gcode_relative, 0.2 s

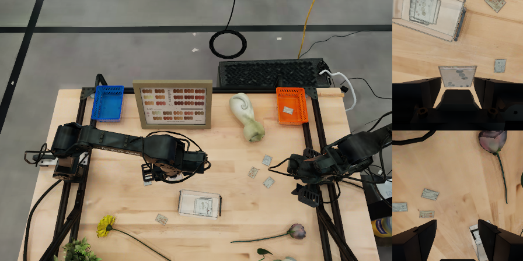R -71 -308 165, -15 31 -94, -92 30 24, 49. L -26 77 140, 7 -2 -100, -20 98 -3, 46. Camera -275 -10 1047, 40 2 -91, 1 -100 -1

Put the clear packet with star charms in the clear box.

T1 G91 G1 X0.0 Y0.0 Z0.0 A0.0 B0.0 C0.0 S48.4
T2 G91 G1 X-7.7 Y-9.0 Z0.2 A-1.1 B1.3 C-1.6 S2.9
